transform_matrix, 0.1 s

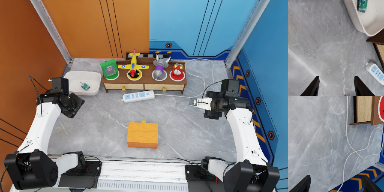R 283 -303 181, 49 14 -86, 87 -10 48, 80. L 265 335 159, 39 2 -92, 78 -54 32, 56. Camera -134 -26 905, 54 4 -84, 4 -100 -2
right matrix: 0.020 0.871 0.491 0.283 0.985 -0.101 0.140 -0.303 0.172 0.481 -0.860 0.181; gripper: 0.080
left matrix: 0.492 0.779 0.389 0.265 0.840 -0.542 0.022 0.335 0.228 0.316 -0.921 0.159; gripper: 0.056

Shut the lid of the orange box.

right matrix: 0.019 0.871 0.491 0.283 0.985 -0.101 0.140 -0.302 0.172 0.481 -0.860 0.181
left matrix: 0.471 0.736 0.486 0.281 0.828 -0.558 0.042 0.339 0.303 0.383 -0.873 0.178
